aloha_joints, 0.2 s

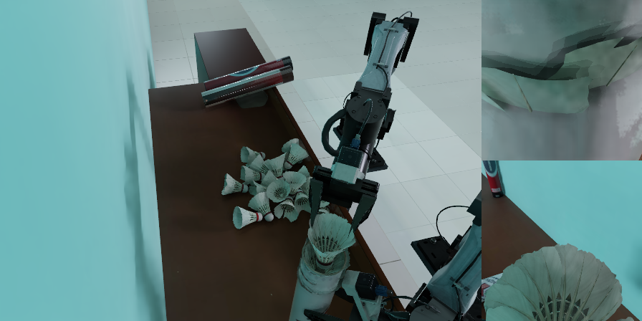R joints 53 105 85 3 0 0, 343 228 421, 57 76 -29, 80 -60 0, 55. L joints 30 107 23 70 71 12, 347 249 251, 75 -66 -7, -66 -75 2, 66. Camera 552 524 875, -17 -72 -68, -97 23 0
[0.530, 1.867, 0.410, 1.219, 1.248, 0.204, 0.71, 0.929, 1.834, 1.492, 0.049, 0.002, -0.001, 0.60]

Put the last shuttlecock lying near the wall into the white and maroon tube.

[0.530, 1.867, 0.410, 1.219, 1.247, 0.205, 0.64, 0.925, 1.868, 1.409, 0.128, -0.002, -0.001, 0.55]
